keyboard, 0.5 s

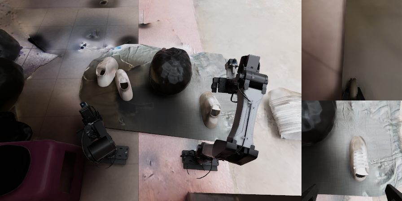R 359 631 433, 4 87 49, 100 1 -8, 95. L -353 941 413, -38 73 57, 83 0 56, 9. Camera 978, 2 87 49, 100 -2 0

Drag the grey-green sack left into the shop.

R> d13 s9 x19 L> a20 r38 w4 q1 j2 x9
